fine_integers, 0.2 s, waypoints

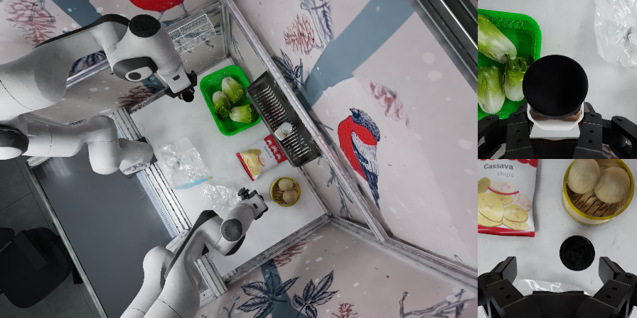R 432 -236 233, 33 2 -94, 8 -100 0, 85. L 419 286 408, 0 -9 -100, -100 0 0, 41. Camera 430 -113 1177, 4 8 -100, 86 -51 0
43248,-23637,23278,-30835,-1224,-5329,8475,41856,28600,40805,21732,-21765,909,4102

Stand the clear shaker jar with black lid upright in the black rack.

42198,-26129,20936,-30826,-938,-5466,8489,41864,28598,40807,21728,-21761,905,81
